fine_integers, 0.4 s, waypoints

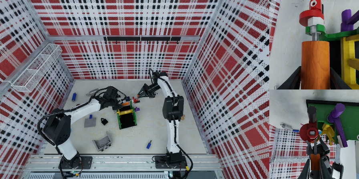R 406 -109 177, -16 81 -57, -97 -25 -8, 16. L 380 28 121, 47 -42 -77, -88 -22 -42, 48. Camera -124 -71 879, 65 0 -76, 0 -100 0
40623,-10907,17746,-18742,13909,9059,1626,38001,2840,12132,22097,-19595,10620,4794

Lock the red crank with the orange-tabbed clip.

40620,-10165,19124,-18235,13362,9335,0,38003,2839,12135,22096,-19588,10619,257
